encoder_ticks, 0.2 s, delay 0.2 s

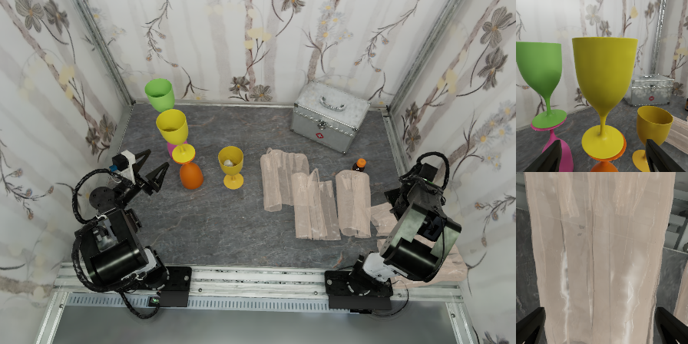R joints -32 80 45 -40 7 43, 212 -460 58, 12 -22 -97, -96 -26 -6, 93. L joints 34 73 11 81 68 -19, 286 308 237, 80 -59 11, -59 -81 2, 74. Camera -190 9 951, 53 0 -85, 2 -100 1
1681,2958,2558,1591,2124,2536,93,2432,2879,2171,2974,2820,1836,74

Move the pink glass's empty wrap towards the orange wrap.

1675,2976,2546,1579,2147,2530,65,2432,2879,2171,2974,2820,1836,74
